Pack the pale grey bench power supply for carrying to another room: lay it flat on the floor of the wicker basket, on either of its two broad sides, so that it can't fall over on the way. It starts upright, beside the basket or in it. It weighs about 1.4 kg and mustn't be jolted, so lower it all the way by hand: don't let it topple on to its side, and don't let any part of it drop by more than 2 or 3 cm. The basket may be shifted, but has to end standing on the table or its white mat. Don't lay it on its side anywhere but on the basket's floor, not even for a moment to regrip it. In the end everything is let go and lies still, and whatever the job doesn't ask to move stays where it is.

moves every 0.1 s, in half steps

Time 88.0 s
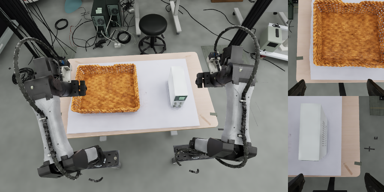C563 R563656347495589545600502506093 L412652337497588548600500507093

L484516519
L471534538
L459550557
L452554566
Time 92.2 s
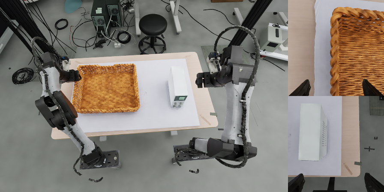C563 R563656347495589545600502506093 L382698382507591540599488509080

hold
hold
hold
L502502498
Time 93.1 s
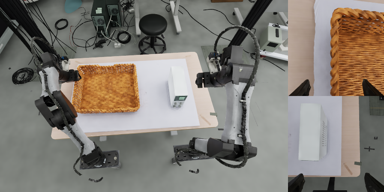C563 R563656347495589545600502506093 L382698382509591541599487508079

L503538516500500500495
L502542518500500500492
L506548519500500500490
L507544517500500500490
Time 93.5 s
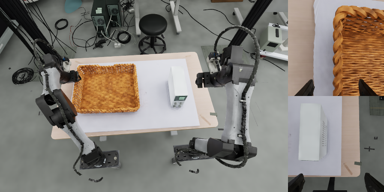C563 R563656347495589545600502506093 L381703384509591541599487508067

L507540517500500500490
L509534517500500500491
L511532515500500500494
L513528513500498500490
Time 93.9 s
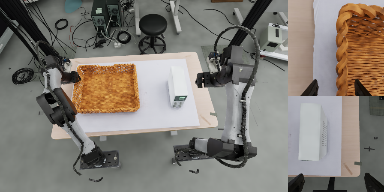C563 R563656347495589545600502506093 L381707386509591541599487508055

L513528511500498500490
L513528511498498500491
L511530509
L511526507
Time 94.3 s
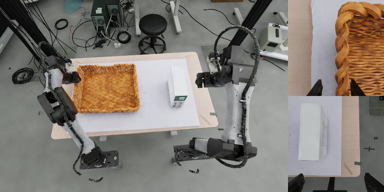C563 R563656347495589545600502506093 L381709387509591541599487508044

L512518505498498500490
L510512503500498500495
L510512503498498500490
L512512501498498500490
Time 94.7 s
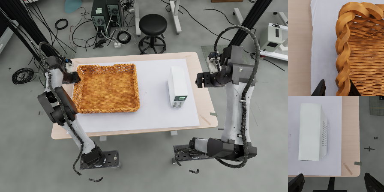C563 R563656347495589545600502506093 L381710388509591541599487508032

L512512501498498500490
L510512501498498500490
L508512499498498500490
L506512499498498502490
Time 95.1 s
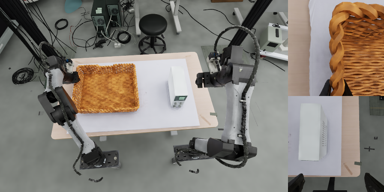C563 R563656347495589545600502506093 L382710388510590542599486507017

L506512499498498502491
L506512499498496502492
L506512499498496502493
L504512498498496502495
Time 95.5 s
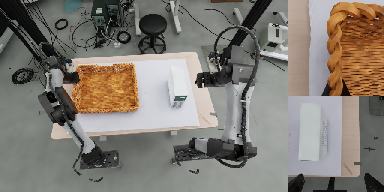C563 R563656347495589545600502506093 L382710388510590542599486507014

L504512498498496502495
L506512499498496502505
L506512499
L506512499
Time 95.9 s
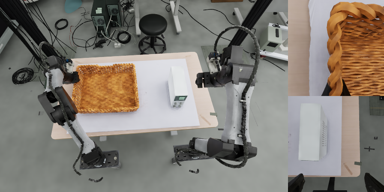C563 R563656347495589545600502506093 L382710388510590542599486507014

L506512499
L506512499
L506512499
L506512499
L504510498
L525510492
L548512484
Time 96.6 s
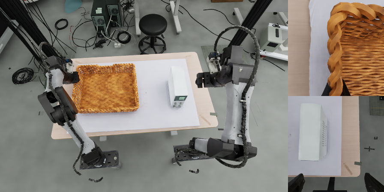C563 R563656347495589545600502506093 L382710388509590542599486507014

L574512476
L597512470494498499500
L591510472492500499500
L587510467492498499500
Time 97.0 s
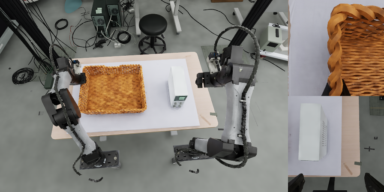C563 R563656347495589545600502506093 L394710387509589545599487506014

L586510461492496499500
L580510459492496499500
L580508461490496499500
L571508464490496499500
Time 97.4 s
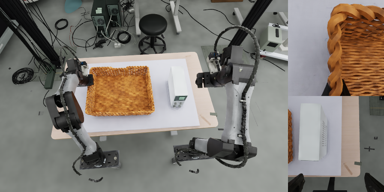C563 R563656347495589545600502506093 L406710384509589545599487506014

L561508463490496501500
L553508462492496501500
L539508465492496501500
L533508469492496501500
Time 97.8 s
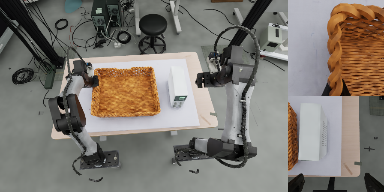C563 R563656347495589545600502506093 L413710382509589544599487507014

L529508470490496501500
L529510468490498501500
L531510468490498501500
L529508468490498501500
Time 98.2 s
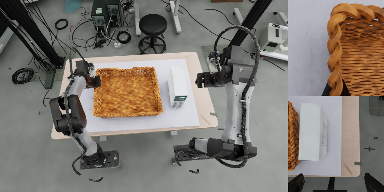C563 R563656347495589545600502506093 L415710381508589544599487508014

L529508468490498501500
L527508468492498501500
L521508468492500501500
L514510471492500501500
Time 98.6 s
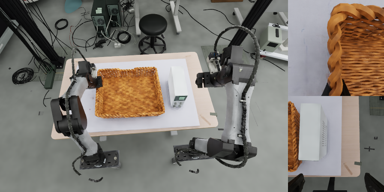C563 R563656347495589545600502506093 L418710380508589544599487508014

L512508473492500501500
L510508475492500501500
L510508475490500501500
L510508475492500501500
L510508475492500501500
L510508475492500501500
L510508475492500501500
L510508475492500501500
L510508477492500501500
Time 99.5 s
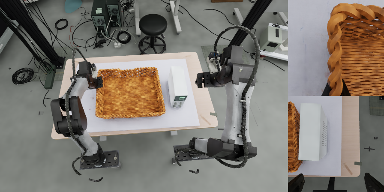C563 R563656347495589545600502506093 L419710379508589544599487508014

L505508482492500501500
L503506486492500501500
L501506486492500501500
L501506486494500501500
L501506486494500501500
L501506486494500499500
L501506486494500499500
L501506486494500501500
L499506486494500501500
L499506486494500501500
L499506488494500501500
L499506488494500501500
L501506488494500501500
L501506486494500499500
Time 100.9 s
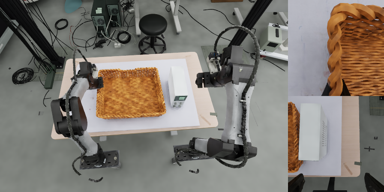C563 R563656347495589545600502506093 L419710379508589544599487509014

R483508511498500500500 L501506486494500499540
R468516523496500500500 L501506488494500499540
R451526538494502499500 L499502494496500502540
R444534545492504499500 L493490509504500502517
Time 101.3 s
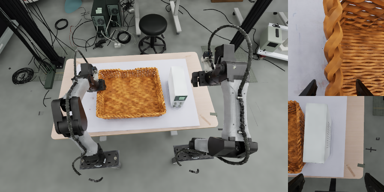C563 R558657350494590543600502509093 L420713375509592538599487509060

R442538549490508497500 L490462501506500502513
R443540551490510497500 L487436491508500503500
R452536548492512497500 L482410478510500503507
R460528545494512498500 L480388476514500503505
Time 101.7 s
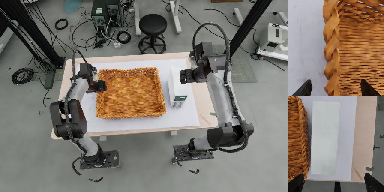C563 R547666357495594535600502510093 L421708370509593535599487509076

R469516538498512498500 L478390478514500503500
R471512534500510498500 L474396474512500503505
R473512532500508498500 L473402468510500501505
R475512530498508498500 L475408466508502501500
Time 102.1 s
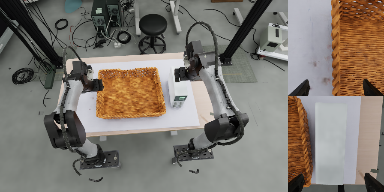C563 R543670361497595532600501507093 L419697365508593537599488509082

R477514530498506498500 L475404464508502501500
R480516526496506498500 L477402462510502501500
R482514523498506498500 L479408462510502501500
R486512519498504498500 L477408458510502501508
